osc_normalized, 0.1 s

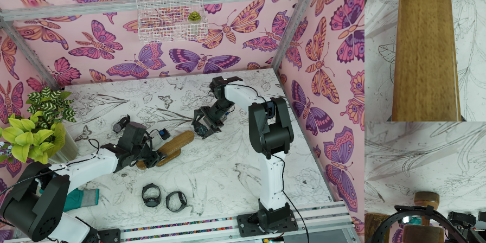R 362 -116 79, -22 60 -77, -89 -45 -10, 74. L 287 42 71, 29 -59 -75, -90 -44 0, 49. Camera -87 -17 865, 54 -4 -84, -10 -99 -2

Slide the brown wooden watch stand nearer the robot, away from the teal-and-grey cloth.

[-0.019, 0.035, 0.000, 0.000, 0.000, 0.000, -0.50, 0.000, 0.000, 0.000, 0.000, 0.000, 0.000, 0.04]
